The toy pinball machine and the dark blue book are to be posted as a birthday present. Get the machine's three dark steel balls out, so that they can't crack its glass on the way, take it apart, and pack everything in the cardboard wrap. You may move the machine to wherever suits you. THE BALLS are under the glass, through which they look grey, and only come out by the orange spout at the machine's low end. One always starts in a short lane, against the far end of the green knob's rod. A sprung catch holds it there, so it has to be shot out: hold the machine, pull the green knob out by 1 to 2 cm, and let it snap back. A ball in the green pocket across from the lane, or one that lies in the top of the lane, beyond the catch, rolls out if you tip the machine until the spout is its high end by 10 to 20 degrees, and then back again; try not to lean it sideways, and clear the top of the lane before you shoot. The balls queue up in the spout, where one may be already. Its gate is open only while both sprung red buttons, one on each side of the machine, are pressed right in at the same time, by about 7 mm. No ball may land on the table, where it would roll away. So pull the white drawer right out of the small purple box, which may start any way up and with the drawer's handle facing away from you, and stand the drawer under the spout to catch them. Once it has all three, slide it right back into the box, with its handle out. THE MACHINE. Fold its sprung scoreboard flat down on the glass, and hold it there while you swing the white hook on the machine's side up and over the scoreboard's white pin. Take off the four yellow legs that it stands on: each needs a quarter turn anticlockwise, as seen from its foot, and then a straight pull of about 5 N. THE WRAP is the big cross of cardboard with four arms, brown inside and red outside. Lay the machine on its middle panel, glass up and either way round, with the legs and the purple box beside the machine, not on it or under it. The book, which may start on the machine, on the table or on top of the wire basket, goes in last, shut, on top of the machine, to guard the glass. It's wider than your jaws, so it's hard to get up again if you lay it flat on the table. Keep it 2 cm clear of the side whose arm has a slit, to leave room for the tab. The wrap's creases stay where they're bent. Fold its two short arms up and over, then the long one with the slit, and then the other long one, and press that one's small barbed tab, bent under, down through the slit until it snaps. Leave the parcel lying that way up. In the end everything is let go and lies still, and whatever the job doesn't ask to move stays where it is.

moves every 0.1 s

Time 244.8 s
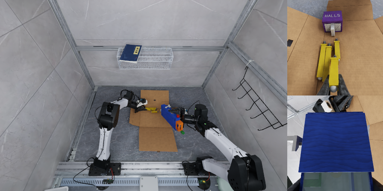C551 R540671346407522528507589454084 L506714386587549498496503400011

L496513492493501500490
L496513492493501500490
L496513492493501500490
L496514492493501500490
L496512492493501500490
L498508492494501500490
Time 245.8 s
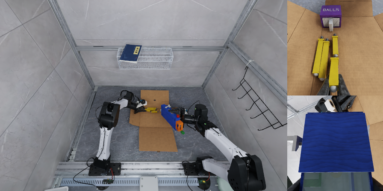C551 R540671346407522528507589454084 L505717385586550496496499400011

L500501495497501499490
L500501496497501499490
L500501496497501499490
L500501496497501499490
L500501496497501499490
L500501496497501499490
L500501496497501499490
L501500497
L501498498
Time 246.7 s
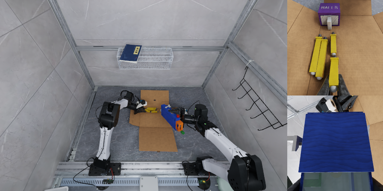C551 R540671346407522528507589454084 L505718384586551495496497400011

L501496499
L501496500
L501496500
L501496500500501498516
L501496500500501498516
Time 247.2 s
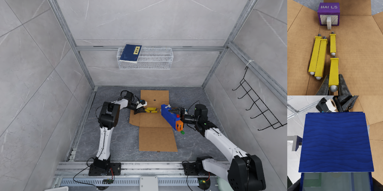C551 R540671346407522528507589454084 L505719384586551494495496400019

L501496500500501498513
L502496500
L502496500
L502496500
L493485501
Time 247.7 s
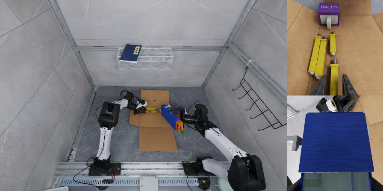C551 R540671346407522528507589454084 L504719384586551494495496400026

L484475501
L473467499501499498500
L466462496501498498500
L471462493502498498500
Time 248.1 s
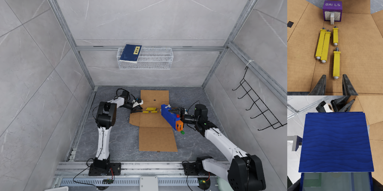C551 R540671346407522528507589454084 L495715385586551496499494400026

L470461488503497498500
L469466483502496498500
L464472480501494499500
L473477485501496499500
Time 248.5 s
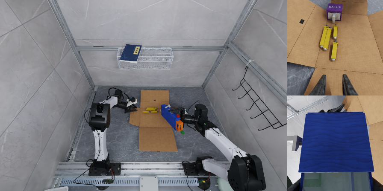C551 R540671346407522528507589454084 L485709383586552501504495400026

R498502503504499498490 L473477486502495499475
R496503507508498495490 L471477485502495499475
R495504511512497493490 L465476481502494499491
R495503511511498493490 L472477487502495499500
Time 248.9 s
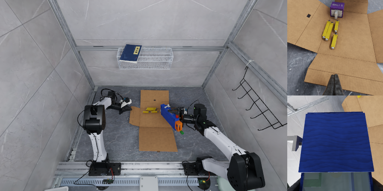C551 R539673348407524527511591459084 L473705380585552509513495401000

R495502511513497492490 L471477486502495500500
R495502511514497492490 L471479484502495500500
R494503513515496491490 L466479480501494500500
R495503510512497492490 L473481483501495500500
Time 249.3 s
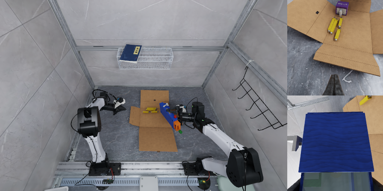C551 R538674350408528527519594471084 L462702378584552516521497402000

R494504512515495490490 L486484487
R492506514518494488490 L500489489
R490509517521492486490 L506491490
R490511516523491485490 L506491491
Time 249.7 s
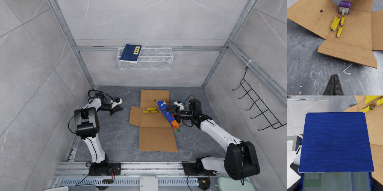C551 R535676354409533526531594487084 L458700377583553519524497403000

R490512515523490485490 L506491492
R491512515524489485490 L506491492
R491513514524488485490 L506491492
R491513513523487485490 L506491492
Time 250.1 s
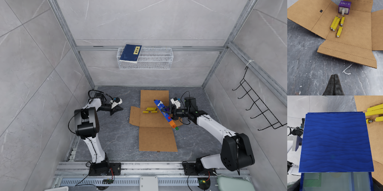C551 R532679359412541524544589511084 L458701377583553518524497403000

R490514512523486485490 L506491492
R490514511522485485490 L506491492
R490516510522485485490 L505491494
R490517509521484485490 L503493496
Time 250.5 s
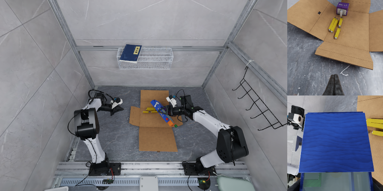C551 R529683362415548521553577536084 L459699375583553518522498403000

R490517507520483485490 L501497498
R490517507520483486490
R491518506519482486490
R491519505519482486490
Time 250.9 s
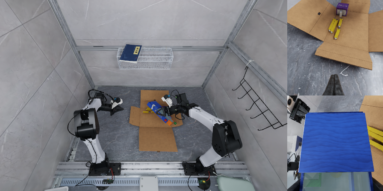C551 R526688365419556517554561558084 L459698375583553518522498403000

R491519504518481486490
R492520503517481487490
R492520502516480487490
R492521502516480487490
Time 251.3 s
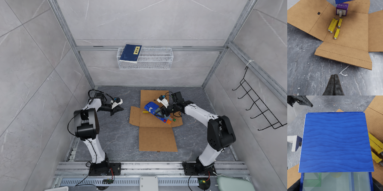C551 R523692367423562514549544575084 L459698375583553518522497403000

R492521500515479487490
R492521499515478488490
R493522498514478488490
R494522497513478488490
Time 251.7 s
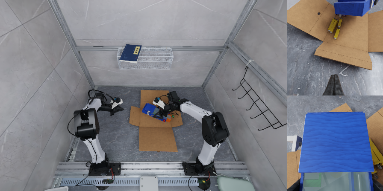C551 R520698368428569509534523591084 L459698375583552518522497403000

R497517495508484491490
R497516494507485492490
R498515494505486492490
R496515495505486493490
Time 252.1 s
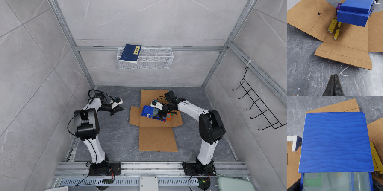C551 R519702369432573507521510597084 L459698375583552518522497403000

R497514494502489494490
R498514492502490494490
R499513492501489494490
R498514493502489493490
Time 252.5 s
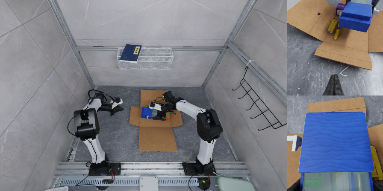C551 R518704369434575505512504599084 L459698375583552518522497403000

R498514493501489494490
R500512491499493495490
R501509491497496496490
R501507491496498497490
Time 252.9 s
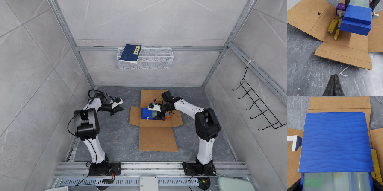C551 R517706369436577504504498600084 L459698375583552518522497403000

R501507491495499497490
R501506491495499497490
R501506491495499497490
R500506491494499498490
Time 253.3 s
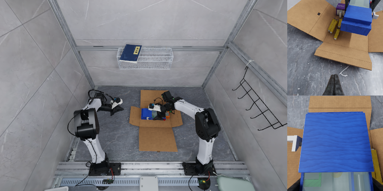C551 R517706369437577504503498600084 L459698375583552518522497403000

R500506492494500498490
R500506492494500498490
R500506492494500498490
R500506492494500498490
R500506492494500498490
R500507491494500498490
R500507491494500498490
R500506492495500498490
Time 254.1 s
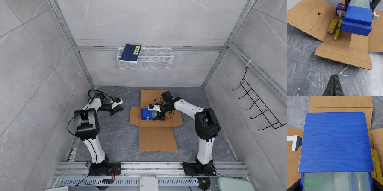C551 R517706368437578503503499600084 L459698375583552518522497403000

R501505493495500498490
R501505494496500499490
R501505494496500499490
R501505494496500499490
R501505494496500499490
R501505494496500499490
R501505494496500499490
R501505494496500499490
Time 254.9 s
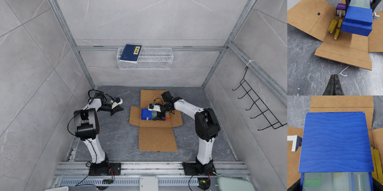C551 R517706368437578502503499600084 L459698375584552518522497403000

R501504494496500499490
R500504495497500499490
R500502496
R499501498
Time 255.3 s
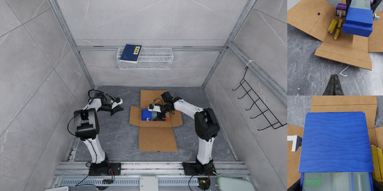C551 R518707367438579501502501600084 L459698375584552518522497403000

R499500498
R499508498
R498516498
R497523499499500501490 L502489504499495494540
R497527499 L505479507497490488540
R497526499 L507469511496485483540
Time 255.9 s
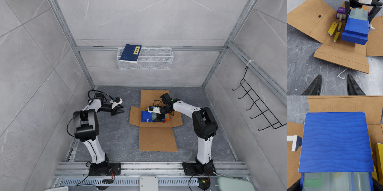C551 R517713367439579499502503600084 L461696374585548520527493404044

R496522500500501502490 L507463516497482481531
R496517500 L506461520497481480523
R496515500 L506460523497481479508
R497515500 L506459526497481479500
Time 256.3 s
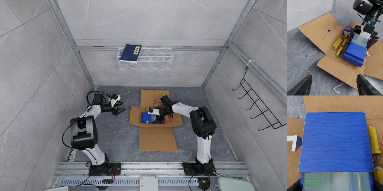C551 R517719367438579500503502600084 L463687376587534535543481411070

R497515500 L507457526497481479500
R498512499 L506454527499481479500
R498507498 L504451528500480479500
R498504498 L502451529500479480500
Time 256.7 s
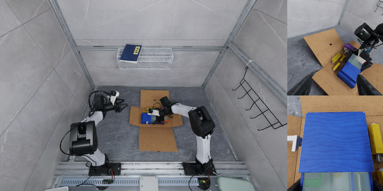C551 R517721367438579500503502600084 L467678379587520546550465421070

R498503498 L500450529501477480500
R499503497499500502514 L500448528501475480500
R499503497499500502511 L498448527501474480500
R500493496499500501509 L497447527502474479500
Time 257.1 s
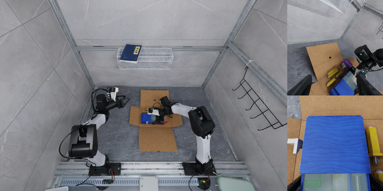C551 R516721368437577501502500600093 L470668384580509560556451433070

R503485495 L495447526502473479500
R505475495 L494449525501473478500
R507465495 L493450524501473478500
R512457494498502500500 L491448524501472477500
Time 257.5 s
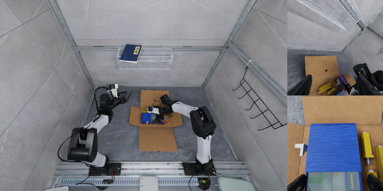C551 R516714369436577502502500600093 L473659388568502573558437448070

R517454493498502500500 L490446524502472477500
R530467492497505502500 L488444523504473479500
R543479494497508503500 L487443521505474480500
R550491494497510503500 L485447519505476482500
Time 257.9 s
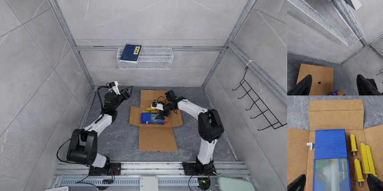C551 R523702370433574507508498600093 L476651392553496585556427462070

R551499493497510504460 L486451517504477482500
R547499494498509505460 L486452516503478482500
R546497496500508506460 L487452515503479482500
R530496497501505505460 L486458512505482486500
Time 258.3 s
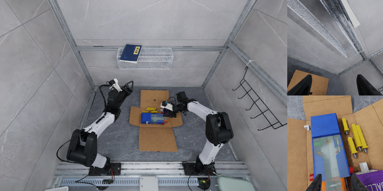C551 R539702370431571514520501598035 L476643396540494591552419472070

R530496496502505505460 L486460511505482486500
R533497496502506506475 L487461511504482485500
R541498495501507507492 L490457512504481484500
R533497497501506505500 L489462510505484487500
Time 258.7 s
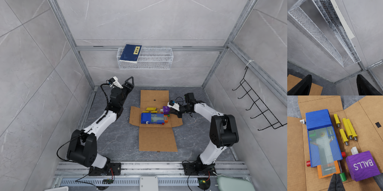C551 R550700371429567521528500596000 L477636397529491595547414478070

R531497496501506505500 L488467512503483486500
R531497494501505506500 L488472513501482486500
R539497493501507507500 L492468514501481484500
R531499494500506506500 L492473512502485487500
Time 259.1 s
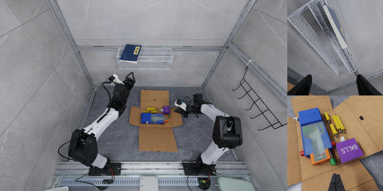C551 R562699373427562529536499593000 L478629399519490598541410483070

R529499492499506506500 L490476513501484486500
R529498491500505507500 L489478515500483486500
R535498492499506507500 L492475516500482485500
R530500491498506506500 L492478513501485487500
